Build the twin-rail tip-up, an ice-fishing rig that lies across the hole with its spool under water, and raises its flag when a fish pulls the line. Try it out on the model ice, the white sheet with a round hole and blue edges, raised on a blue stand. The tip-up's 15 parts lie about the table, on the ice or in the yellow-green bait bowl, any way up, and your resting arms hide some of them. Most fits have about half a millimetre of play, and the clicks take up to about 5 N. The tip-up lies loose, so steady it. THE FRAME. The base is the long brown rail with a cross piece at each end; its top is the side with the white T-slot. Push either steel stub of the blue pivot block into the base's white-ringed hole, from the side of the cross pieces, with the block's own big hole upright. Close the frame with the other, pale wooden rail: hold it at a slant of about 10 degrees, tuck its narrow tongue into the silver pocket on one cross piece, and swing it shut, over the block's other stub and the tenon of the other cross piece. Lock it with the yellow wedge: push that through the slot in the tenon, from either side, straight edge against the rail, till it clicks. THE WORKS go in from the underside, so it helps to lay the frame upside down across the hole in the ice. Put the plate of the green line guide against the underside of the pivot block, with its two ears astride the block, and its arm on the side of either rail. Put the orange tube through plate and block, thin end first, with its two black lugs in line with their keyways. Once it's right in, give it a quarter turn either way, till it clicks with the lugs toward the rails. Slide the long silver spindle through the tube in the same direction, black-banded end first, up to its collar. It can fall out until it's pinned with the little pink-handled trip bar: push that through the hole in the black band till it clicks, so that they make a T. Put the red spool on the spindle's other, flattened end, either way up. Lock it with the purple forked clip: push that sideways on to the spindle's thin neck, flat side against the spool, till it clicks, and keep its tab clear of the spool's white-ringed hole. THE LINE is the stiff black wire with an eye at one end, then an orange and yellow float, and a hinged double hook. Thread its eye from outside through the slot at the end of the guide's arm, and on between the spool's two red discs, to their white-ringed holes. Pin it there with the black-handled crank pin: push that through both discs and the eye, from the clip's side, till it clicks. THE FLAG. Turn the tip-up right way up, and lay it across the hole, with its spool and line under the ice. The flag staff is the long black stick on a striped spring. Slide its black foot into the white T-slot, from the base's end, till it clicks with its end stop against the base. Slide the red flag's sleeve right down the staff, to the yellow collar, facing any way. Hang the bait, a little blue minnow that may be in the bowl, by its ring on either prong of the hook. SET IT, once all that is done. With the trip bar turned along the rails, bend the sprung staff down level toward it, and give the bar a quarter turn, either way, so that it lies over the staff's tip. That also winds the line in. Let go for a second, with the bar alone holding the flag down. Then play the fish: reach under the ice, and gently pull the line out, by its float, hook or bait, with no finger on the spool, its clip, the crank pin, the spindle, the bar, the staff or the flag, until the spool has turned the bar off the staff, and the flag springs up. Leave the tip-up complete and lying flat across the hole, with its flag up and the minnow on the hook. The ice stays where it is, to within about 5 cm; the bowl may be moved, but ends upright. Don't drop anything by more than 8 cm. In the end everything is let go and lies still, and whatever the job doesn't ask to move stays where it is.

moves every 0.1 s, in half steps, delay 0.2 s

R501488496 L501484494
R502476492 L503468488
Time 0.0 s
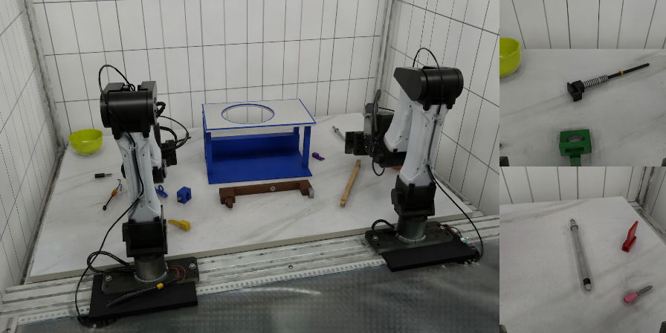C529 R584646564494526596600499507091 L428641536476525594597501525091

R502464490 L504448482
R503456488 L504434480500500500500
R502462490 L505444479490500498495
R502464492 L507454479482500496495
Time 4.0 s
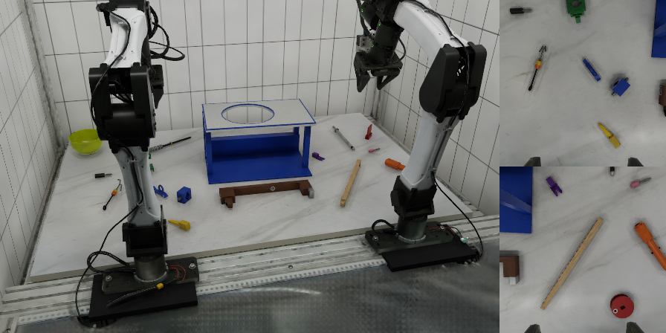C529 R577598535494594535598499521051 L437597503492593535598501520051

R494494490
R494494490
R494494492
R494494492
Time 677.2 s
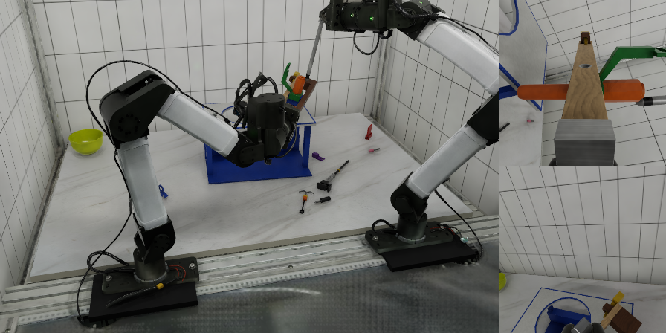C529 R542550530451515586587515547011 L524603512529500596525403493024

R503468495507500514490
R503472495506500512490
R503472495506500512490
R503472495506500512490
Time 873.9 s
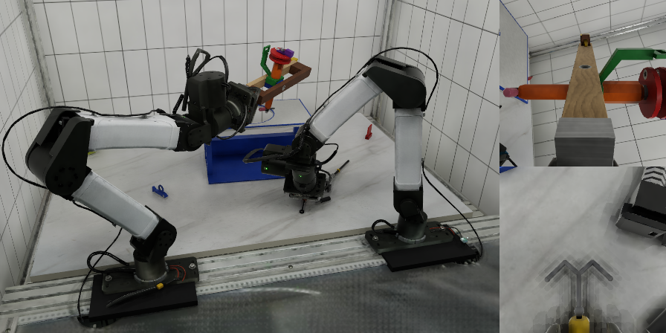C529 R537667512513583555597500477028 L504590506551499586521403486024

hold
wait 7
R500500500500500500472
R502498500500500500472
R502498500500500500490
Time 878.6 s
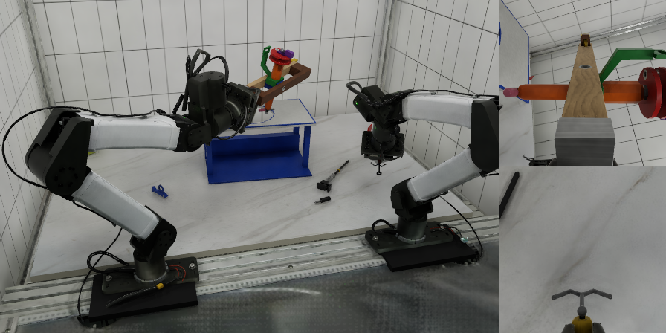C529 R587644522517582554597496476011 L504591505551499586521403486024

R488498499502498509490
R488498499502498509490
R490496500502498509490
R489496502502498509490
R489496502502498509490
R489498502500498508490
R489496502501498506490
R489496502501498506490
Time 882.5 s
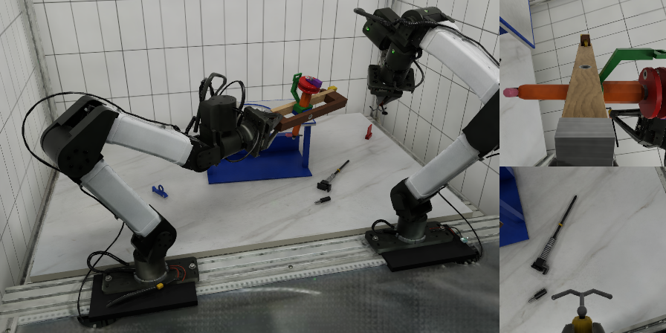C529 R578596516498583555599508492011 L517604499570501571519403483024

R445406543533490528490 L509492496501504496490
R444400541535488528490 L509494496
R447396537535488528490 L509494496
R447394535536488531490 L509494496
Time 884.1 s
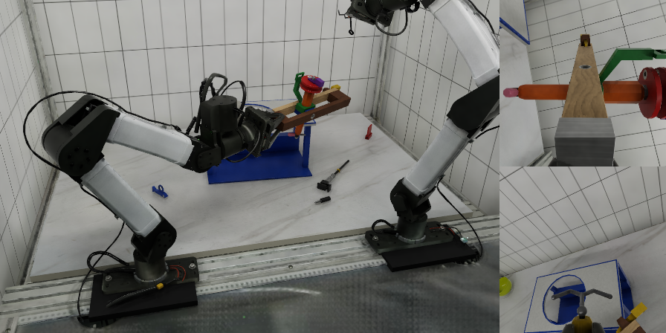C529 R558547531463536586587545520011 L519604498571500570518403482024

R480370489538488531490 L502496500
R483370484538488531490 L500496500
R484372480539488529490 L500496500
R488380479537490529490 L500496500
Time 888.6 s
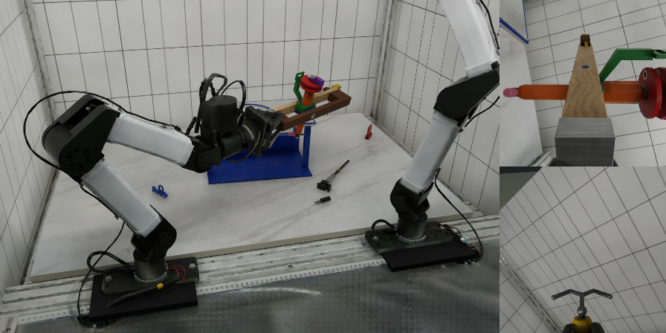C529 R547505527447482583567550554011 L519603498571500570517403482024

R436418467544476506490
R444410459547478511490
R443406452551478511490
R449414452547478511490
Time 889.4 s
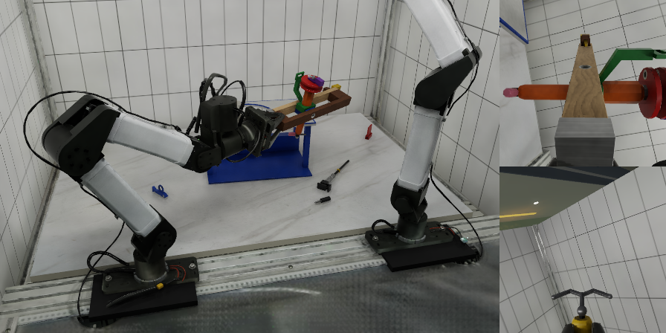C529 R525494525433463564558529577011 L519603498571500570517403482024

R458518495512492482490
R463532502507494479490
R457554509500494473490
R451574518495496466490
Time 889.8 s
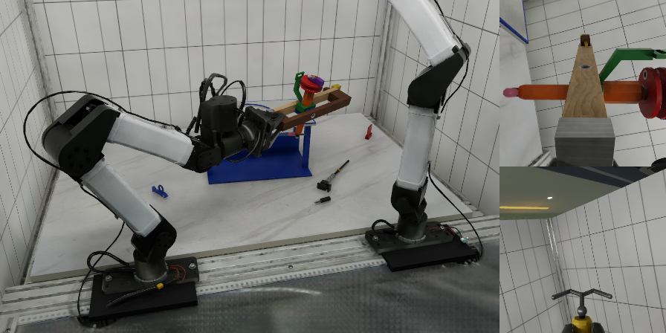C529 R517495524428463558556518581011 L519603498571500570517403482024

R449580519491496465490
R453582518491494465490
R457586517489494465490
R462582516491494465490
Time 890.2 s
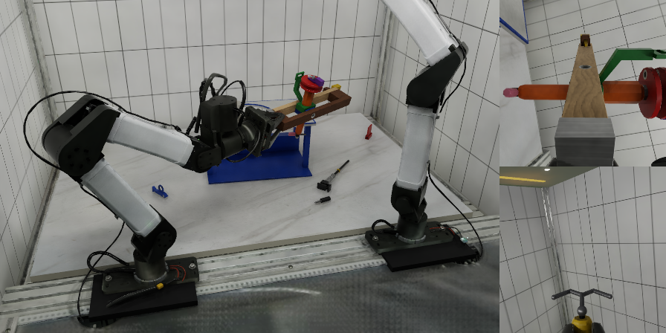C529 R510507527423478560559512580011 L519603498571500570517403482024

R464584514491494465490
R466590515489494465490
R470586514489494467490
R475586511489494467490
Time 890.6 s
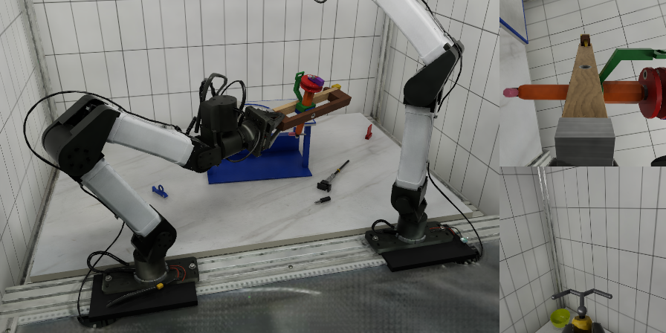C529 R506520530420497560560506580011 L519603498571500570517403482024

R477590509489492467490
R480584508489492469490
R482586506487492468490
R487584503487492468490
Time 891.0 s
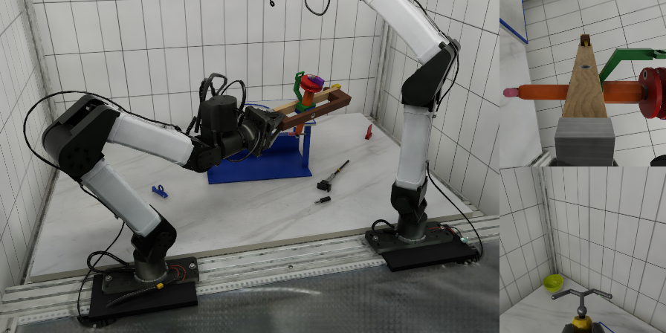C529 R504534532421516559560501580011 L519603498571500570517403482024

R490578500488492471490
R494584499487492468490
R494590499485490468490
R496582499486490470490
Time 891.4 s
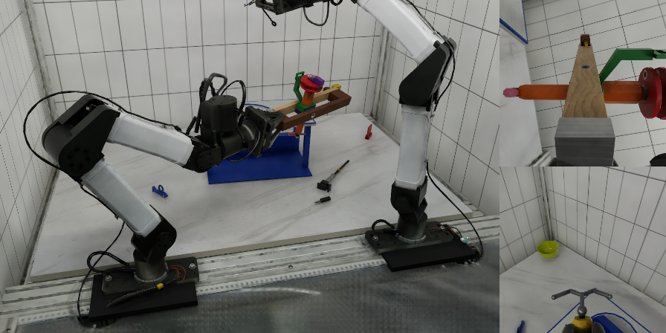C529 R504545533424531557559497581011 L519603498571500570517403482024

R499586496484490470490
R500582492484490470490
R502574490483490474490
R502566490485490476490
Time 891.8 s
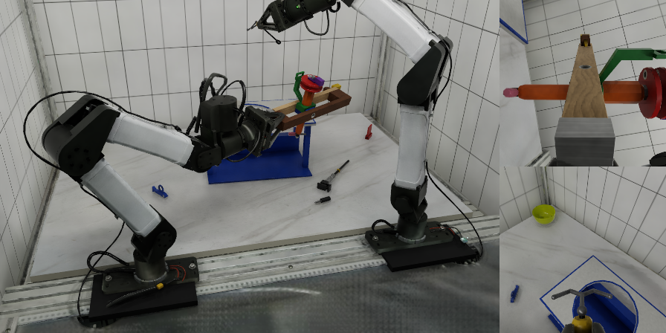C529 R505560533430549552556493582011 L519603498571500570517403482024

R504556493486492480490
R502546490489492485490
R500538492490492488490
R495526493494492492490
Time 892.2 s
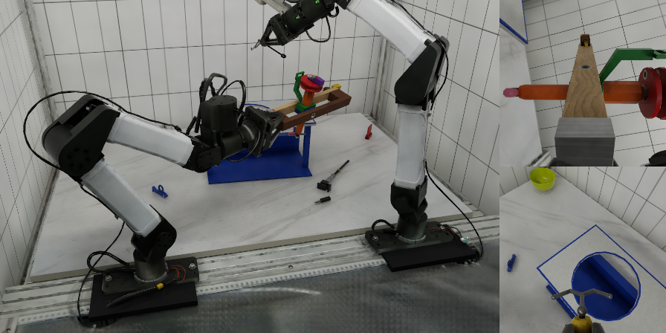C529 R507569532436561547554491584011 L519603498571500570517403482024

R495516495495494497490
R495516495495494497490
R495518495493494496490
R495518495493494496490
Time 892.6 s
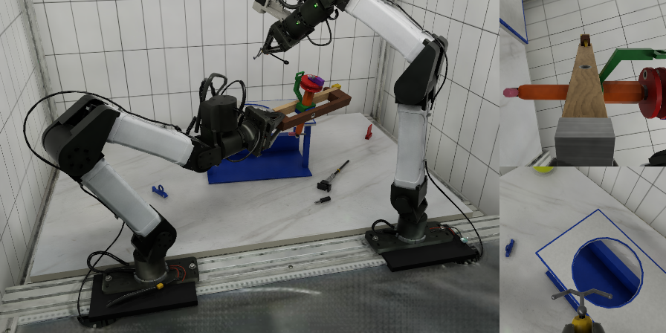C529 R509573531439566545553491584011 L519603498571500570517403482024

R495518495493494496490
R493516496495494497490
R490512498496494499490
R488508497496494499490
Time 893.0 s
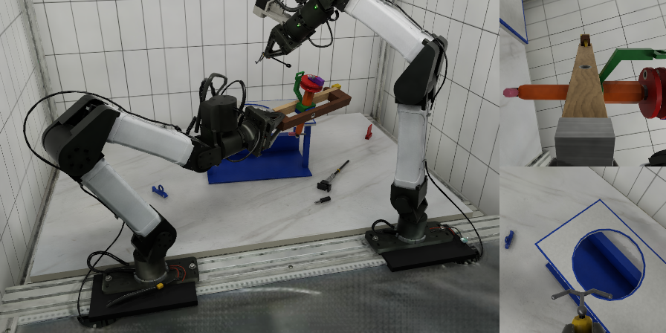C529 R510575530441568543552491585011 L519603498571500570517403482024

R488504499
R488502499
R488494499499496506490
R488488497501496506490
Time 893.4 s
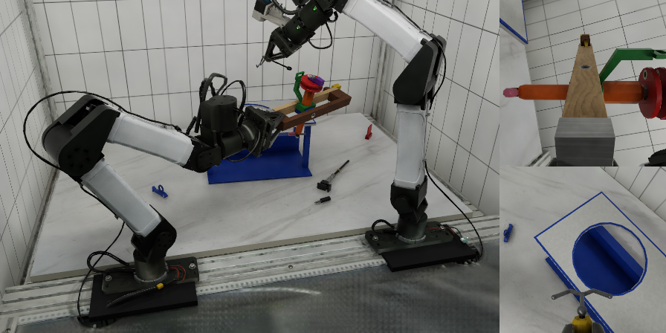C529 R510577530443571542551491585011 L519603498571500570517403482024

R488488497500496508490
R488488497500496508490
R488488497501496506490
R488488497500496508490
R488488497500496508490
R488488497500496508490
R488488497500496508490
R488486497500496508490
R490488500501496506490
R492488500501498506490
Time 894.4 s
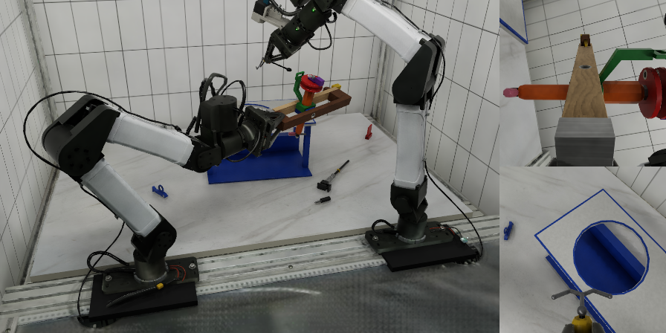C529 R509577530443571541551491586011 L519603498571500570517403482024

R493488503503498507490
R493488503503498505490
R493488503
R494488501
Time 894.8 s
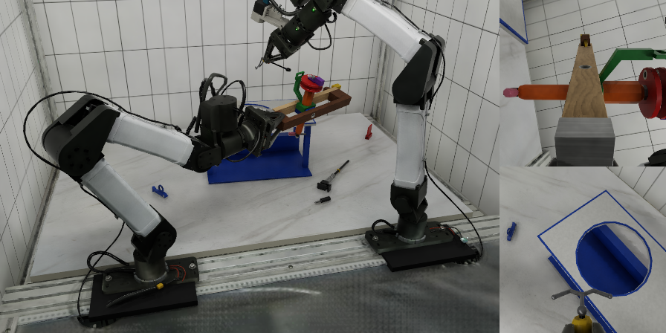C529 R509577530442571540550492586011 L519603498571500570517403482024

R494488501
R494488501
R493488503
R493488503
R494488501
R494488501
R494488501
R493488503
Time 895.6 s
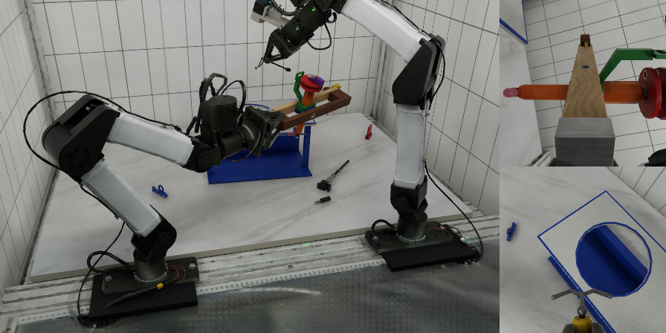C529 R509577530442571540550492586011 L519603498571500570517403482024

R495488503
R496488501
R494488501
R496488501
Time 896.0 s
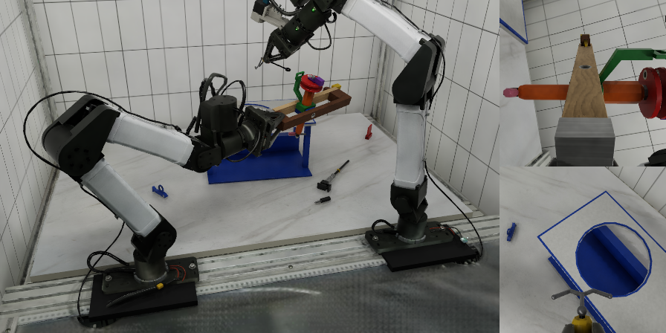C529 R509577530442571540550492586011 L519603498571500570517403482024

R496490501
R496490501
R496490501
R496490501
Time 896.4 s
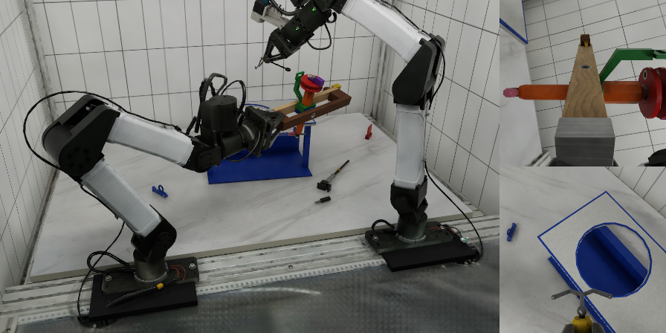C529 R509577530442571540550492586011 L519603498571500570517403482024

R496490501
R496492501
R496492501
R496492501
R498492502
R501494496
R504494491
R507496487501498504490
R512496484
R516492483503496505490
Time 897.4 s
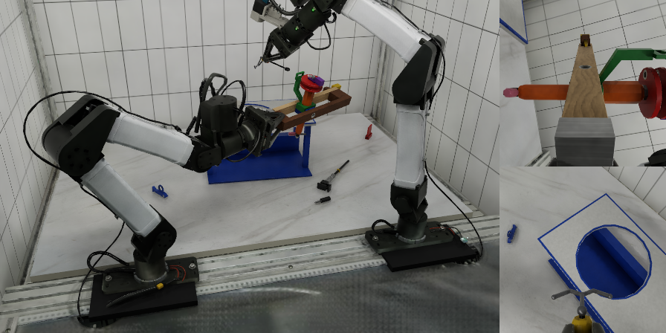C529 R509577530442570540550492586011 L519603498571500570517403482024

R514488483505496505490
R511490486503498505490
R506490491
R503492495
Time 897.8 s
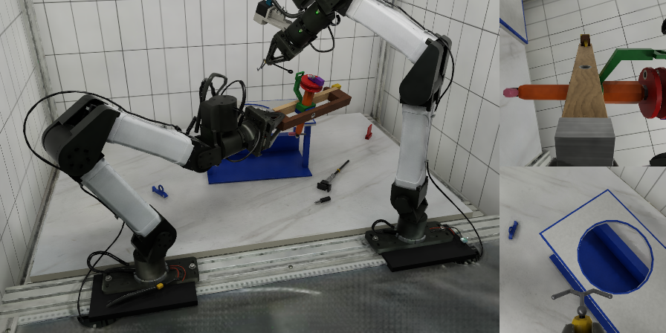C529 R511578528441570540549492587011 L519603498571500570517403482024

R501494496
R501496494
R503496495
R503496495
R503496495
R503494495
R503494495
R503494495
R503494495
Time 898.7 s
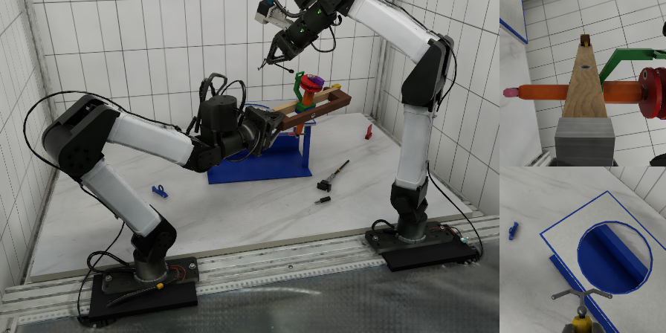C529 R511577528440569541549492587011 L519603498571500570517403482024

R503494495
R501494496
R501496496
hold
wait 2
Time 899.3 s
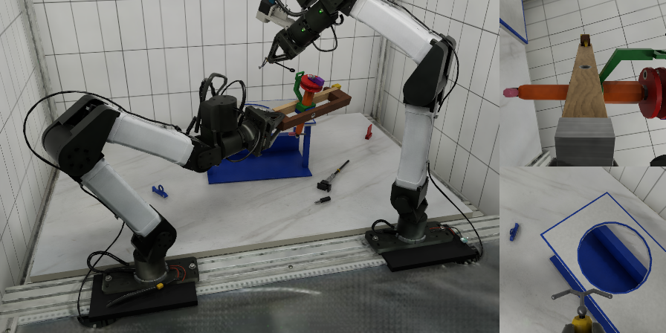C529 R511576528440569541549492587011 L519603498571500570517403482024

R503502495
R508504492
R508504492
R508502490
R508502492
R508504492
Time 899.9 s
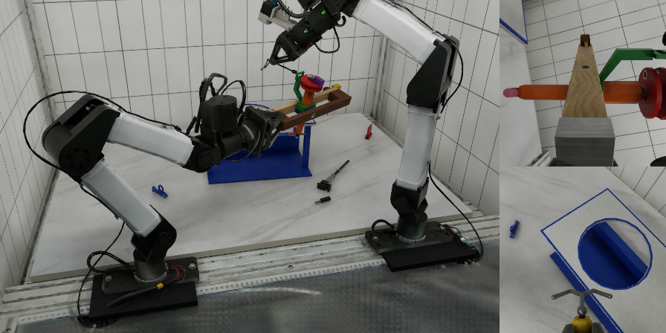C529 R513577527440569541549492587011 L519603498571500570517403482024

R503504495
hold
hold
hold
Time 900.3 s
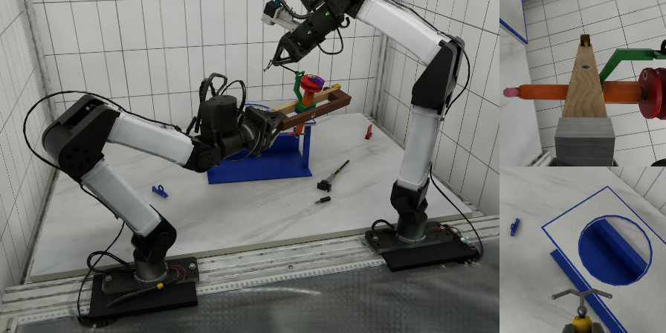C529 R514578526440569541549492587011 L519603498571500570517403482024

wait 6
R504502499
R509506496
R514506493498502500490
R516500493
R511498496
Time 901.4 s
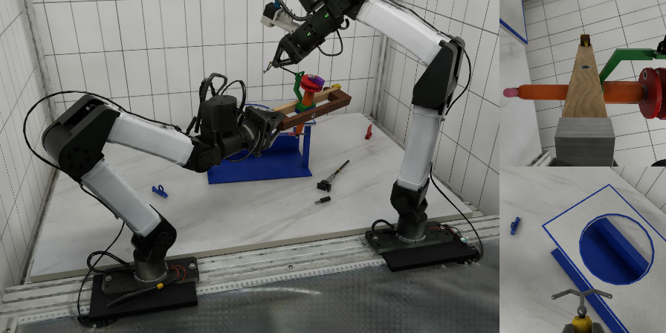C529 R515579525440569540549492587011 L519603498571500570517403482024

R508500500
R504502501
R504500501
R504500501
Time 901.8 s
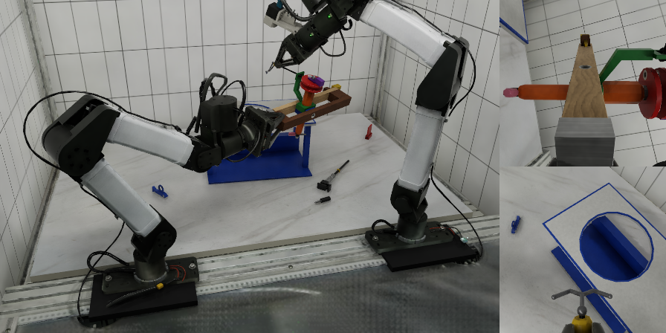C529 R516579524440569541549492587011 L519603498571500570517403482024

R504500501
R504500501
R504500501
R504498501
R504498501
R504498501
R504498501
R504498501
R504498501
R504498501
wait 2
R507500495
R512502492
R512504492
R514510493
R512514494499498496490
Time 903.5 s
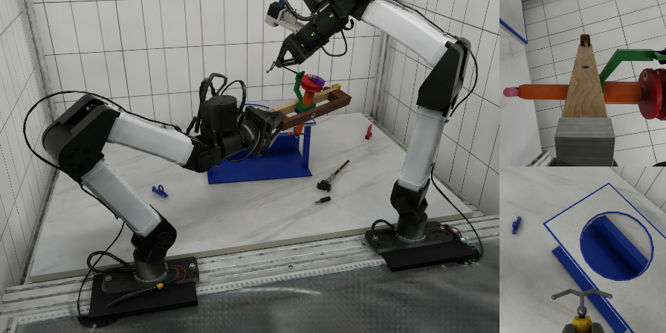C529 R517578523439568541549492587011 L519603498571499570517403482024

R509514496
R509512496
R513514495
R513512495
